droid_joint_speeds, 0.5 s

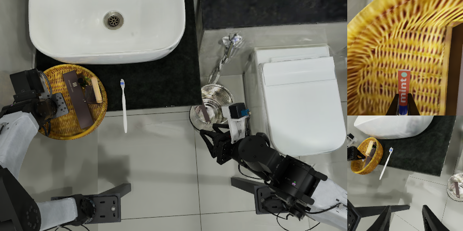R joints 53 58 30 -9 5 39, 205 -64 141, 55 59 -58, 36 -80 -48, 45. L joints 13 94 50 -28 -7 -4, 319 403 25, 27 19 -95, 31 -95 -10, 13. Camera 127 37 837, 18 -1 -98, -5 -100 0

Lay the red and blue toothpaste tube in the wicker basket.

[0.13, 0.00, 0.02, 0.03, 0.13, 0.06, 0.52, 0.00, 0.01, 0.01, 0.00, 0.00, 0.00, 0.90]
